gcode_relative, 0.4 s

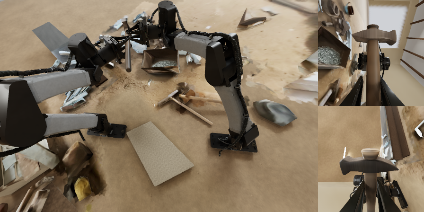R 399 204 257, -18 98 0, -2 -1 -100, 26. L 354 200 254, 76 -65 -3, 3 0 100, 34. Camera -88 -4 575, 40 9 -91, 11 -99 -6

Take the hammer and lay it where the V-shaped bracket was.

T1 G91 G1 X0.0 Y0.0 Z0.0 A0.0 B0.0 C0.0 S11.0
T2 G91 G1 X0.0 Y0.0 Z0.0 A0.0 B-0.2 C0.0 S30.5
